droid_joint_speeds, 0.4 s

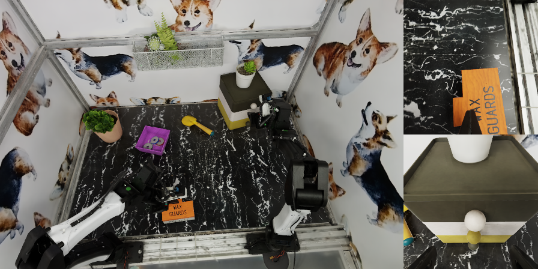R joints -9 99 67 5 -19 -9, 515 -318 187, 87 21 -44, 24 -97 0, 81. L joints -40 68 41 -35 29 42, 154 69 107, 0 -64 -77, -100 -1 0, 0. Camera -110 -26 954, 56 -3 -83, -6 -100 -1

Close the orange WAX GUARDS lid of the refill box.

[0.00, 0.00, 0.00, 0.00, 0.00, 0.00, 0.12, 0.23, -0.17, 0.19, -0.58, 0.15, 0.29, 0.59]
